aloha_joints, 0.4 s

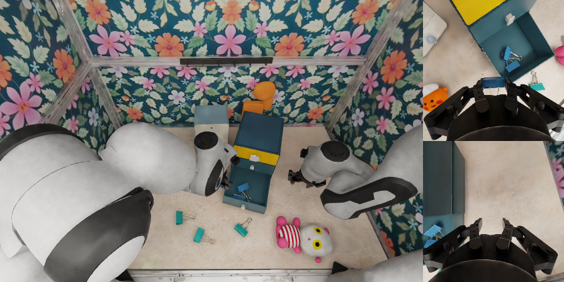R joints -46 -4 -7 -165 -46 172 23, 378 -298 99, 23 -8 -97, -32 -95 0, 51. L joints -32 12 35 -144 -27 165 -15, 392 32 112, 15 -16 -98, -77 -64 -2, 48. Camera -51 77 889, 65 -1 -76, -3 -100 -1
[-0.554, 0.203, 0.612, -2.507, -0.465, 2.872, -0.255, 0.57, -0.808, -0.067, -0.126, -2.878, -0.797, 2.997, 0.398, 0.60]

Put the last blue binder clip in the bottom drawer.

[-0.767, 0.255, 0.768, -2.450, -0.314, 2.858, -0.754, 0.09, -0.808, -0.067, -0.126, -2.878, -0.797, 2.997, 0.398, 0.60]
